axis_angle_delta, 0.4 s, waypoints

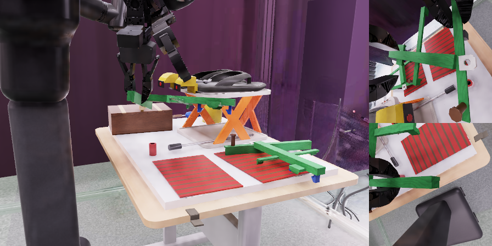R 210 -139 195, 3 19 -98, -90 44 6, 17. L 356 -101 240, 30 -47 -83, 49 82 -29, 49. Camera 0 -954 336, 37 90 -24, 92 -38 0

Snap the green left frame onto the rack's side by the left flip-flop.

right position: 0.2 -0.1 0.1; rotation: 0.09 -0.99 -0.07 0.4; gripper: 0.0
left position: 0.5 -1.9 -0.7; rotation: -0.15 -0.65 -0.74 3.9; gripper: 5.0
